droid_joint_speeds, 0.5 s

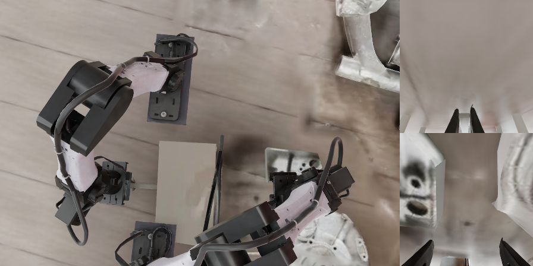R joints 32 126 78 -52 -6 25, 281 -29 63, -19 0 -98, 12 -99 -3, 73. L joints -117 120 54 -34 -16 60, -76 -28 27, 33 2 -94, -3 100 1, 11. Camera 105 -73 1089, -2 18 -98, 100 9 0

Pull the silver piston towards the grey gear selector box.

[0.02, 0.03, -0.12, 0.20, 0.03, 0.03, 0.50, 0.29, -0.10, -0.17, 0.17, -0.04, 0.29, 0.96]
